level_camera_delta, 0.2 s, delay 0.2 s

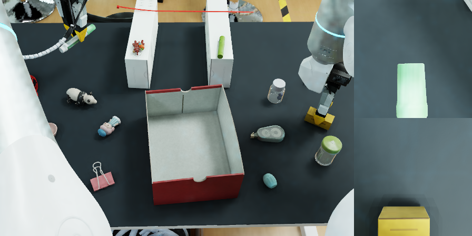R 385 815 659, 0 100 -1, 50 1 86, 28. L -256 710 843, -1 100 -1, 80 0 -60, 17. Camera 843, 1 78 62, 100 -1 0

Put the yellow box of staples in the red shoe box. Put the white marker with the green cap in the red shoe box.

R479409498501495499472 L529461470501509501483
